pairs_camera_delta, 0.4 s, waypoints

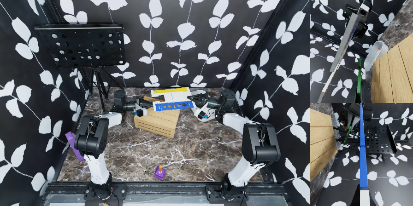R 191 -27 809, -96 -23 17, 2 -64 -77, 4. L -15 8 834, 99 -7 11, 3 93 37, 3. Camera 871, 1 -63 -78

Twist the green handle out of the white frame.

R: position x=-2 y=-4 z=-4 rotation rx=-0.3 ry=+2.6 rz=+3.2 grip=-4 | L: position x=+6 y=+7 z=+2 rotation rx=+0.9 ry=-4.3 rz=-1.7 grip=-3
